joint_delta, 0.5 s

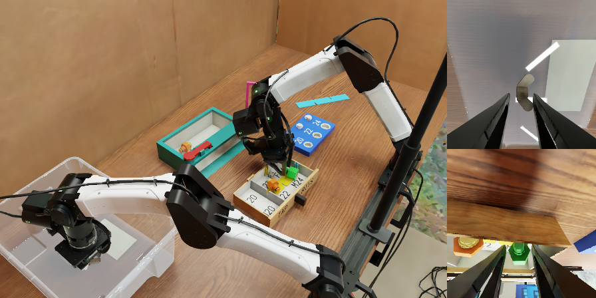R joints 33 129 94 -76 -9 23, 273 -48 35, -37 -6 -93, 15 -99 1, 40. L joints 28 153 142 -71 4 25, 483 491 32, 15 0 -99, 3 -100 0, 36. Camera -44 666 779, 46 -60 -66, -79 -61 0

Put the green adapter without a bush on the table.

R501507493512498501501 L500500500500500500501
